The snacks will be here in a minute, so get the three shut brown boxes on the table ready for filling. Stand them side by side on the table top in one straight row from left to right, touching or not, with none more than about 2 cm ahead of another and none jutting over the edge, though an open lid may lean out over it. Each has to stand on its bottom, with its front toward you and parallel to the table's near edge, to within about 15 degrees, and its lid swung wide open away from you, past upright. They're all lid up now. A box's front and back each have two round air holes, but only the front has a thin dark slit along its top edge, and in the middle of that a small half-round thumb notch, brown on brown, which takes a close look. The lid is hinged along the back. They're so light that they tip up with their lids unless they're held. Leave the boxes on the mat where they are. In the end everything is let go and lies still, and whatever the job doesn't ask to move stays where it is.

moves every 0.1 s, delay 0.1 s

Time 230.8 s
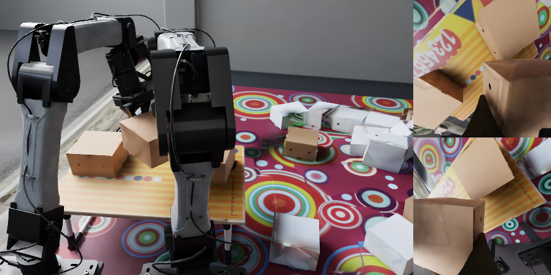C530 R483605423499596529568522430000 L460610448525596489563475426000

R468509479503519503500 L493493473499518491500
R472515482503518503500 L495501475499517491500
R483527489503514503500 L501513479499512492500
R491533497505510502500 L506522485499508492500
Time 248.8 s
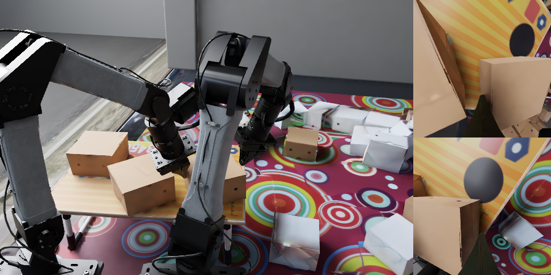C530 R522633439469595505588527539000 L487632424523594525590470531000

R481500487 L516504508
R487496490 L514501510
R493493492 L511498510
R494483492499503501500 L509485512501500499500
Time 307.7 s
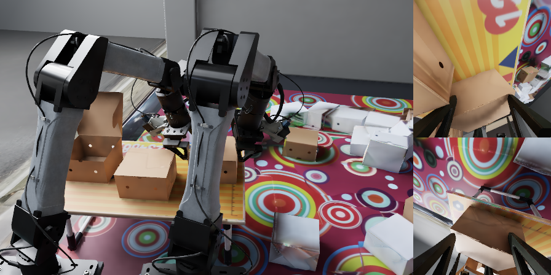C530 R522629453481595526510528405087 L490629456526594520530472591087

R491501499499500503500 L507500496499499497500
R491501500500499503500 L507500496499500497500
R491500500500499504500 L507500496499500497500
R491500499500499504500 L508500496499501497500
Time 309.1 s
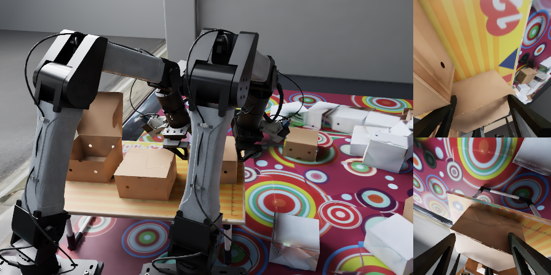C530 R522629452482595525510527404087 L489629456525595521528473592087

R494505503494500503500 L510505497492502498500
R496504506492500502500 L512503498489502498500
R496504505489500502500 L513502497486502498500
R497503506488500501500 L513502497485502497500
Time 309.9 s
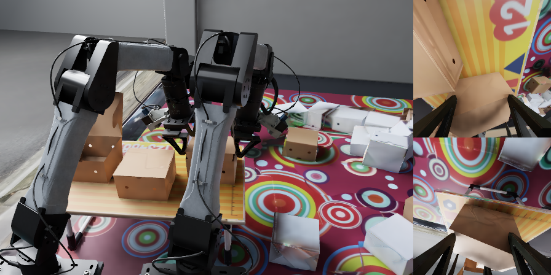C530 R521626451482598504509506401088 L488627456516599503528493596087

R498505506488500500500 L515502497484501496500
R498505506488500500500 L516502498485501495500
R497505506488501500500 L516502498485501495500
R497506503491501501500 L516504495489501494500
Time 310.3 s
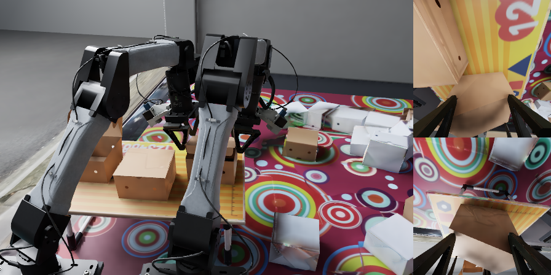C530 R521624451483598491510492401088 L488625456512599489528507596087

R497508500496501501500 L516506492493500492500
R496508496498501502500 L514507486494500493500
R496508493498501502500 L513506482493500493500
R496507490497501502500 L513506480493500494500
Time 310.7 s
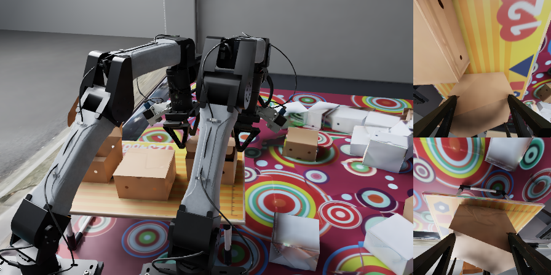C530 R521624451484598487509489401088 L488625456512598487528509595087

R496507489497500502500 L513506478493500494500
R497503491498500503500 L513501480493500494500
R498499494 L513497483493501494500
R500497498501500503500 L513495487496501494500
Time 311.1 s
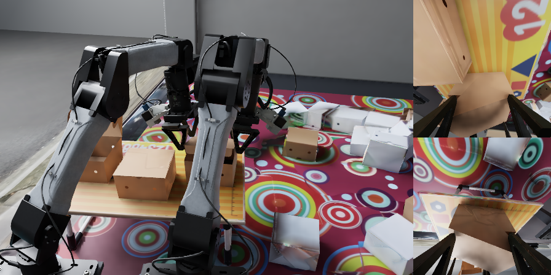C530 R520624449484598488509489401088 L487625454513598488528508596087

R501495500503500503500 L513493490498501493500
R501495500503500503500 L512493489498501493500
R501496501503500503500 L513493489498501493500
R502496501503500502500 L513493490497501494500
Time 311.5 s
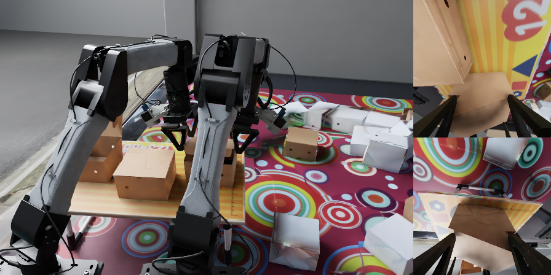C530 R520624449484598487509489401088 L487625454513598488528508596087

R502496501503500502500 L513493490497501494500
R502496501503500502500 L513493491497501494500
R502496502503500502500 L513493491497501494500
R502496502503500502500 L513493491497501494500
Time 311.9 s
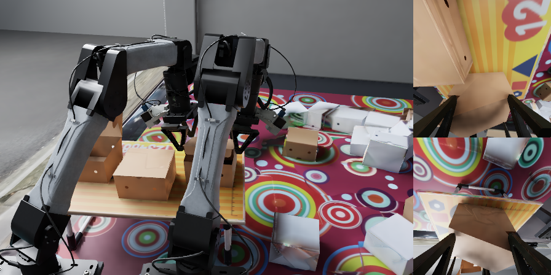C530 R520624448483598488509489401088 L487625454513598488528508596087

R502496502 L513493492498501494500
R500497502 L511493494498501495500
R498499503 L508494495499501496500
R497500503 L506494498500500496500
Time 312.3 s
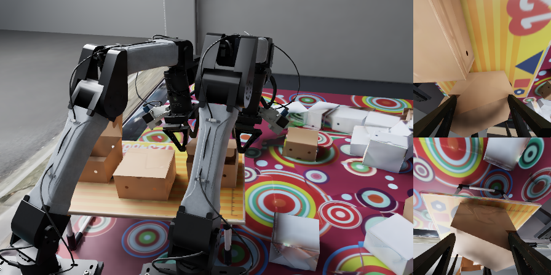C530 R521623448483598489509491401088 L488625452515598486528509595087

R497500503 L506495498500501497500
R497500503 L506495497500501497500
R497500503 L506494497500501497500
R497500503 L506494497500501497500
R497500503 L506494498500501497500
R497500503 L506494497500501497500
R497500503 L506494498500501497500
R497500503 L506494497500501497500
R497500503 L506494498500501497500
R501499504501495501500 L502494500501506496500
R504498505502491501500 L499492502502510496500
R505497506502491501500 L499492502502510496500
R508499504501492500500 L495493505503510497500
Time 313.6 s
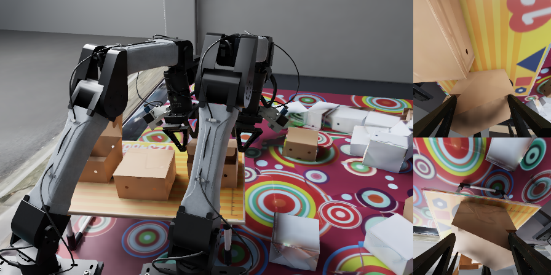C530 R521622449482598490514493401088 L489624451517597484532510594087

R512502502499492499500 L491493508504510498500
R515504500498492499500 L487492510504510499500
R517506500497493498500 L485493511505508500500
R519508498498494497500 L484491515508507501500
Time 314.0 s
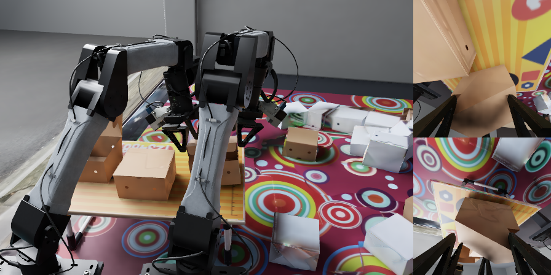C530 R520619450480598493521497402088 L490624450519596481539510591087

R521508497499495496500 L482490517510506501500
R521508496499496495500 L480490516510504502500
R521509496498497494500 L479491516509503503500
R521509495497498494500 L479493516508502504500
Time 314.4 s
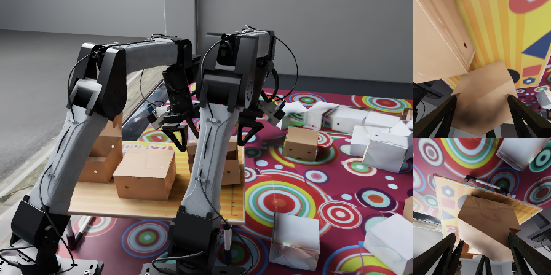C530 R519618451476597494525500403088 L491622449522596481544508589087

R521509494496498493500 L479496516507501504500
R521509494496498493500 L479497516507501504500
R521509495496498492500 L479497516507501505500
R520509495496499492500 L480498513506501505500
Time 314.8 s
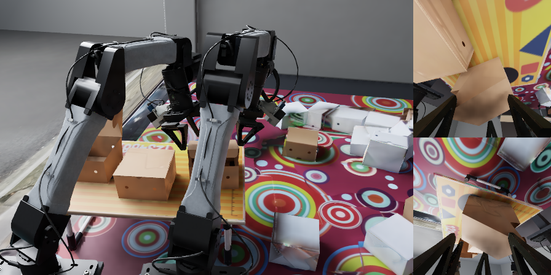C530 R519618451475597494526501403088 L491622449523596482546506589087

R518509496496499493500 L482499512505500505500
R515508496496499494500 L486501509504500505500
R511506497497499495500 L492502505503500504500
R507501499499499496500 L496502502501500503500
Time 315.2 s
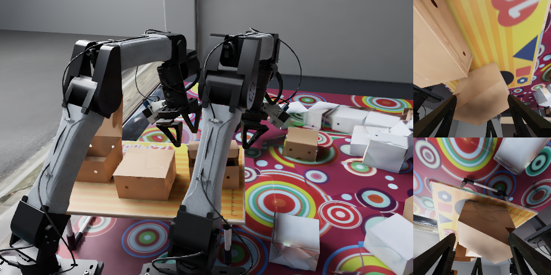C530 R523620449478597491526497404088 L487621452521597485546503589087

R504499500 L498501501
R502498501
R500498502
R499498502
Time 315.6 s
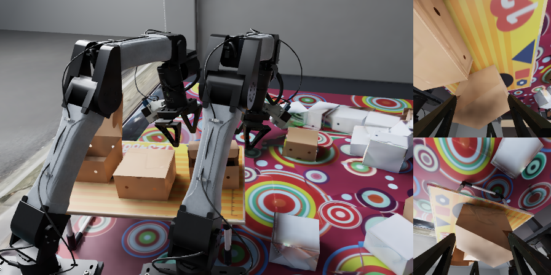C530 R524621449481598490527496404088 L486621452519597487546503589087

hold
hold
L502500501
L502500501
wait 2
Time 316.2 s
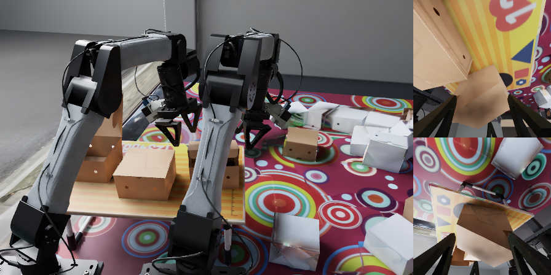C530 R524620449482598491527496404088 L486621453519597487546503589087

hold
L501502499
L501502499
R498479492512501503460 L501481491511498495460
R495458485524502506460 L501460482522497490460
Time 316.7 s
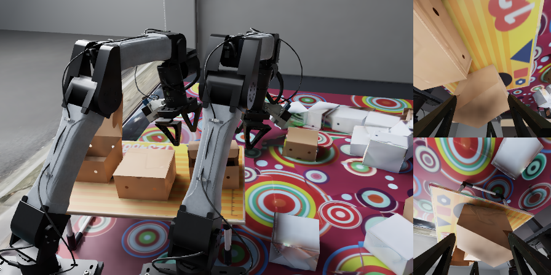C530 R524621450482598492527497404078 L487621453520597489546501589077

R492453470534504506460 L498453464531495490460
R491456464541505505460 L501454454536494492460
R486472458539503506463 L499475447535492496463
R483485457537502508483 L495495449533489499484
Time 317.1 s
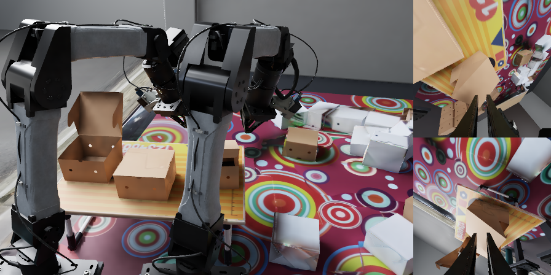C530 R526608442483593532520535408009 L490605444536589527541459581008

R482496459537501508500 L490509454533486501500
R481500460538501508500 L488512457535484500500
R479509461538500507500 L485520461536483500500
R477517463538499507500 L483528465537482500500
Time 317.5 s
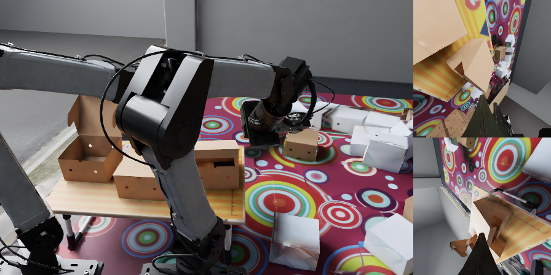C530 R526607429486571569513571430000 L495604427542568560532427560000

R474538475526496507500 L483548480526484503500
R471554486515494507500 L481564494516485506500
R471544500507494507500 L485555509506486504500
R473529507502496507500 L489540514499488501500
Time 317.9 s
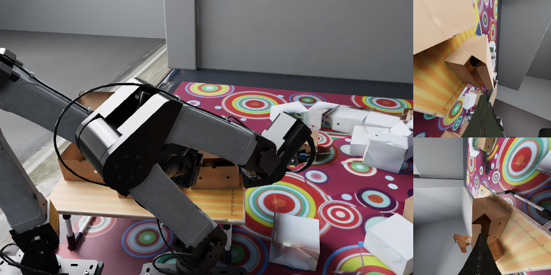C530 R522618422487548587512588453000 L497617420537547580522412541000

R480513507500498506500 L492517511499492498500
R486511501498500507500 L493508507500494498500
R492511497497501505500 L493504503500496499500
R493510497498500504500 L493505502500497501500
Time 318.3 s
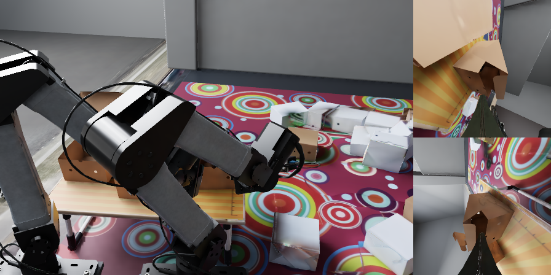C530 R518621425483545588510589456000 L496623422534547581518412543000

R493509497498500503500 L493505502501497501500
R493508496 L493505502501497502500
R494506497 L493505502
R497503498 L494505501
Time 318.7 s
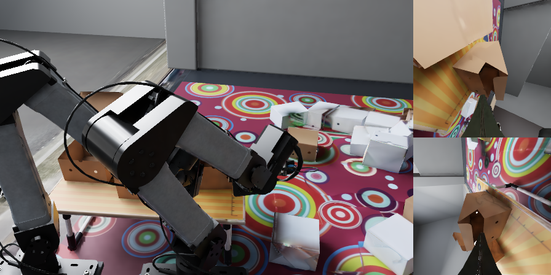C530 R517623424482546587508589454000 L496623422533547582517412543000

L495504500
L496504499
L497504499
L498503499
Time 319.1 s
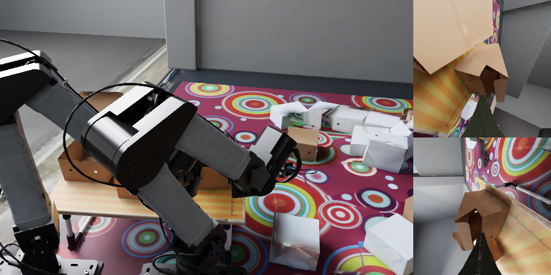C530 R517624424482546587507589454000 L495624422531547583518412543000

hold
hold
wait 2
R499499503 L502499506501502503500
R497499507500499499500 L504497511502503506500
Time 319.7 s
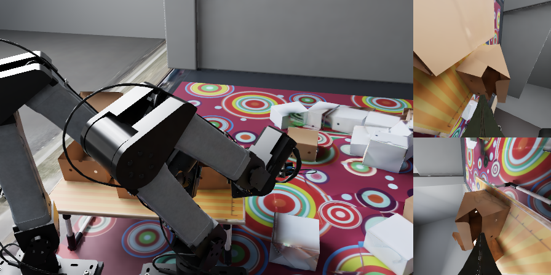C530 R517624424482546587507589454000 L495624422531547583518412543000

R497499511 L505497515502504506500
R499501514 L509493516502505503500
R501503516498501502500 L512490518502504500500
R502502517498502503500 L514489518501504499500
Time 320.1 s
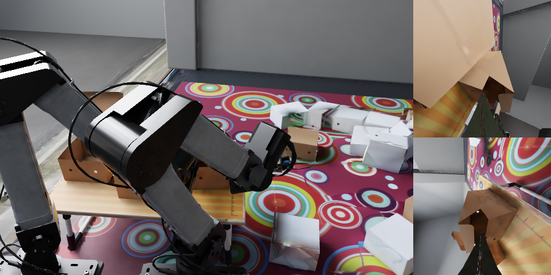C530 R515623428481546587511589456000 L492626427527548583523413543000

R503500514499502502500 L514493514501505499500
R505498512 L514498510501505498500
R506497509 L513499506501505499500
R506497507 L511502503500504500500
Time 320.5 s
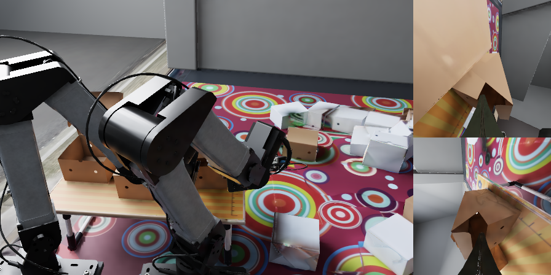C530 R514625431480547586509588454000 L493627431527547584522412542000

R506495506 L510504502500504500500
R505495506 L510507501499504501500
R505495507 L508509500499504501500
R505495507 L507511499498505502500
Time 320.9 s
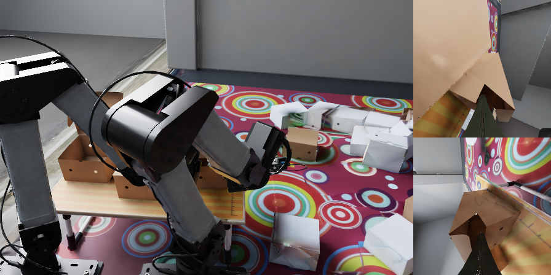C530 R514626431480547586508588454000 L494627433528545585520411541000

R504495505 L507511498498505503500
R504494505 L506510497497505503500
R504494505 L505510497497505504500
R503496504 L505510496497505504500
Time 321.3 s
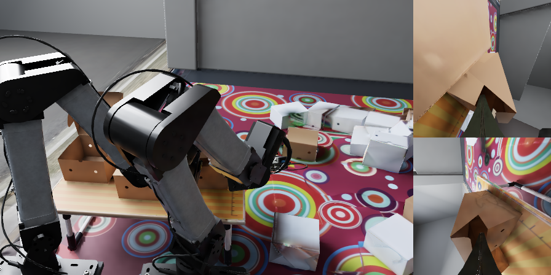C530 R515625432481547586508588454000 L494627433528544585519410540000

R501498502 L505510496497505504500
L505510496497505503500
L505509497498504503500
L504509497497504503500
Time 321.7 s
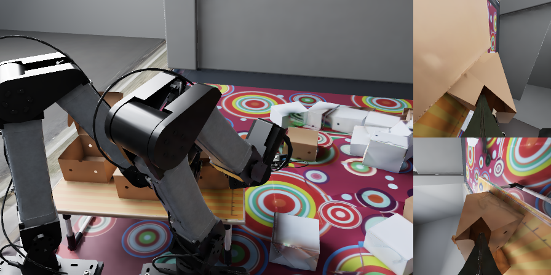C530 R515624432481546587508589454000 L494627433528544585520410540000

L504509497497504503500
L505508497497504502500
L505508497498504502500
L505508497498504502500
L504509496497503502500
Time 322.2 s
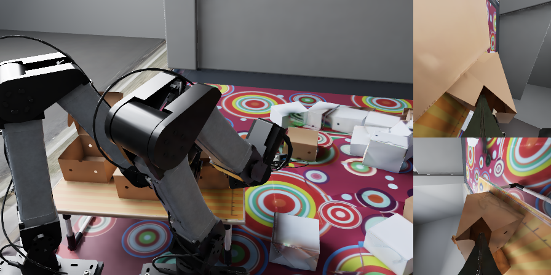C530 R516624433481546587508589454000 L494627433528544585521410539000

L504509496497503502500
L504508496497503502500
L504508496497503502500
L505507497497503501500
L505507497497503501500
L504507496497503501500
L504507496497503501500
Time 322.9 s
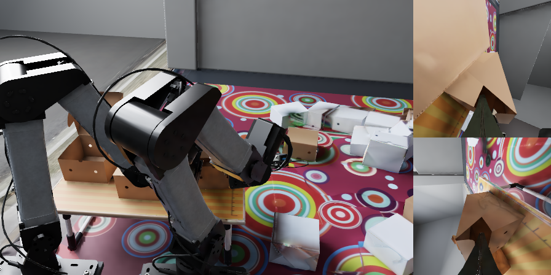C530 R515624433481546587508589454000 L495627434528544585521410539000

L504507496497503501500
R502488506 L504507496498503501500
R503475513 L504507496498503501500
R502465519500498499500 L504507496498503501500
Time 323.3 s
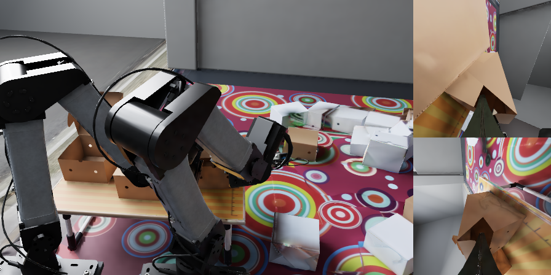C530 R516623434480547586508588454000 L495627434528544585521410539000

R500462521501497499500 L503507496498503501500
R498465524501495499500 L503507496498503501500
R496468528501495499500 L503507496498503501500
R496477526500495500500 L503508496497503501500
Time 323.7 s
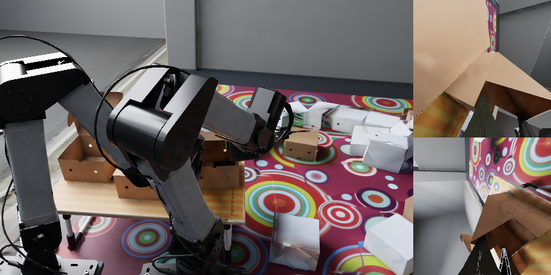C530 R515610442476546585512589455000 L495627434528544585521410539000

R494484528499500501500 L503508496497503501500
R493488532498504501500 L504507496498503501500
R492489535498506502500 L504507496498503501500
R496494539499511501500 L503507496498503501500
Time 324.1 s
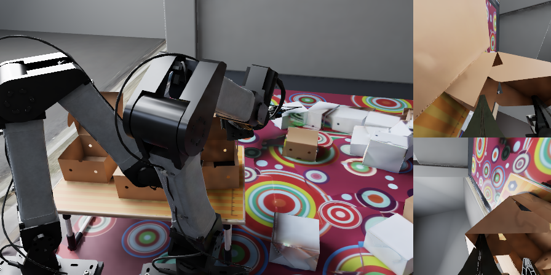C530 R511603452474546585514589456000 L495627434528544585521410539000

R497501540498515501500 L503507496498503501500
R499507535497516502500 L503507496498503501500
R503510533497517502500 L503507496497503501500
R506511534498517501500 L503508496497503502500
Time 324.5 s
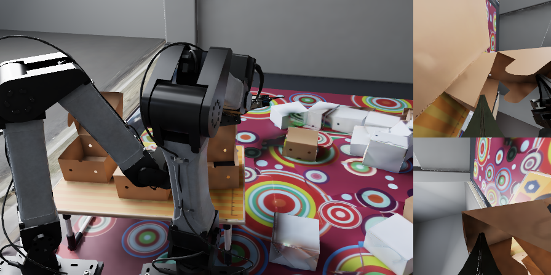C530 R507602465480546587510589456000 L495627434528544585521410539000

R507512529498513501500 L504507496498503501500
R508511522498509501500 L504507496498503501500
R509508511498506500500 L503507496498503501500
R506504506499504500500 L503507496498503501500
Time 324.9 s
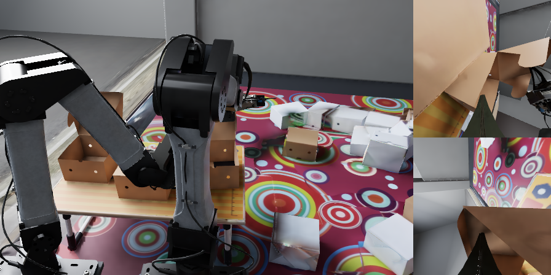C530 R507604474488547588505588454000 L495627434528544585521411539000

R505496489 L503507495498503501500
R505490475 L503507495498503501500
R504489474 L503507496498503501500
R504490466501499499500 L503507496498503501500
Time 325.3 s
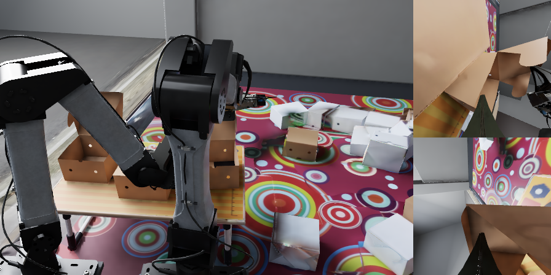C530 R507602472490547588504588453000 L495627434528544585521411539000

R508499459498497500500 L503508495497503501500
R508503455497496500500 L503508495497503502500
R507503456499493499500 L503507496498503501500
R505508455500490499500 L503507496498503501500
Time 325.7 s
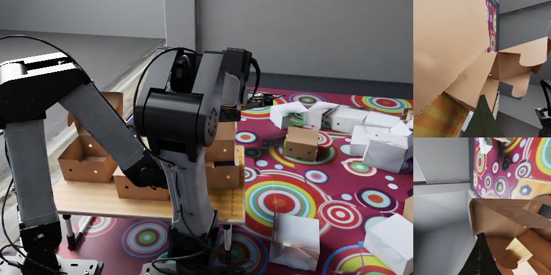C530 R510598461490547588504588453000 L495627434528544585521411539000

R506514453499489500500 L503507496498503501500
R501513466499490500500 L503507496498503501500
R500513468500491499500 L504500498498503501500
R501517464500493500500 L505493500498503501500
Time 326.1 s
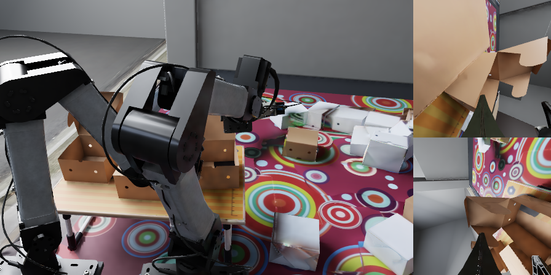C530 R514598449486547587506588453000 L495627434528544585521411539000

R504520460500495500500 L506487501498503501500
R501517469500495500500 L506485501499503499500
R497514477500494500500 L506477502500503498500
R495514481500495500500 L506471502501502497500
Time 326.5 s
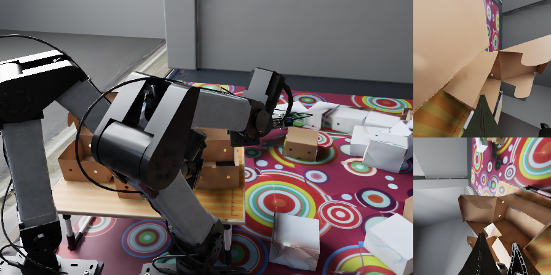C530 R517602439484547587507588454000 L495627434527549583525413543000

R495514483500496500500 L505466503503501496500
R496513484500497501500 L505464505505500494500
R496513486 L505461507506499493500
R496513487 L505458508506498493500
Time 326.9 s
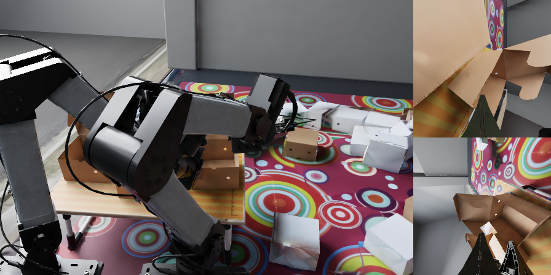C530 R517603435483546587509589455000 L495627432528554579531417546000

R496512488 L505457509507498492500
R496512488 L505455510508497491500
R496512488 L504456509508497492500
R496512489 L504458509507497492500
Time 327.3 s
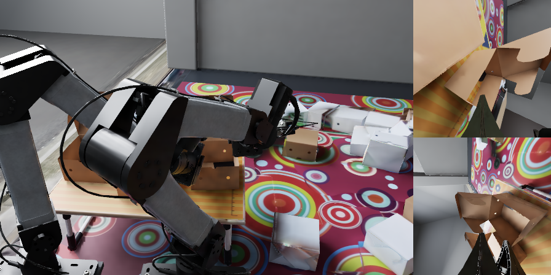C530 R517604434482546587509589455000 L495624432529555579531417546000

R497511491 L504460509507497492500
R496511492 L504463509508497492500
R496510493 L503465509508497492500
R496511493 L503465509508497492500
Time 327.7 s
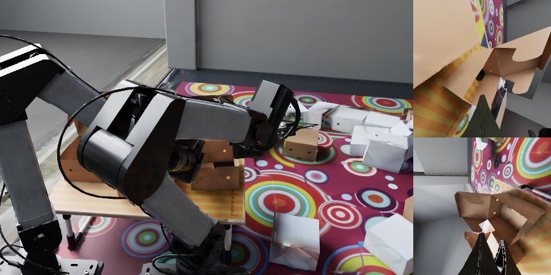C530 R517604433482546587510589455000 L495623432529555578532417546000

R496510493 L503465509507497492500
R497508495 L503470508507497493500
R498503498 L500481506505497495500
R499501499 L498493503502498499500
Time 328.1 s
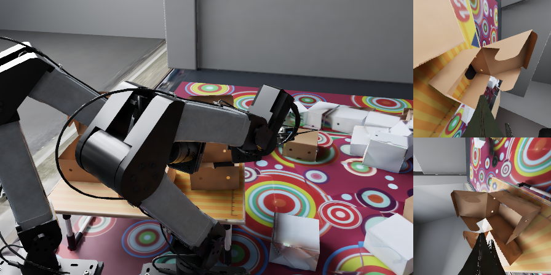C530 R516606431481546586509589454000 L497615434531549581525413542000

L498499501
hold
hold
hold
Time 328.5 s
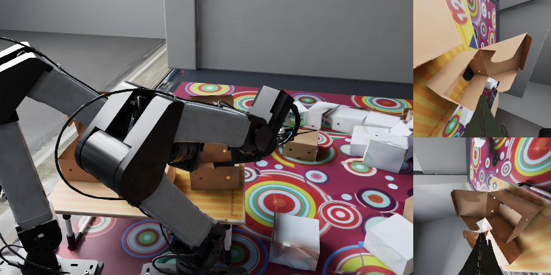C530 R516606431480546587509589455000 L496615435530547583524412541000

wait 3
R501501500500500500540 L500490500500500500540
R501501500500500500540 L500480500500500500540
R487503501489499499540 L478481502490502500540
R472504502478497499540 L456490504480504502540
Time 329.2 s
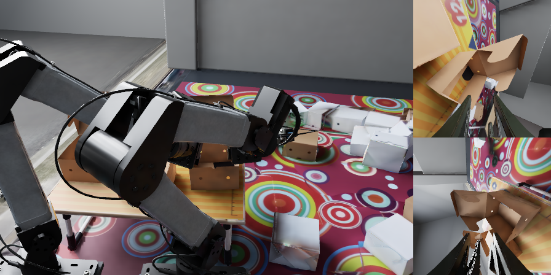C530 R515608430480548585507588452044 L494612434529550582526414544044

R469497507474496494540 L444497504472507500539
R475490512474498490520 L451500501469512498519
R477496511472500491505 L456502498467515497500
R477499510471502491500 L459503496467517497500
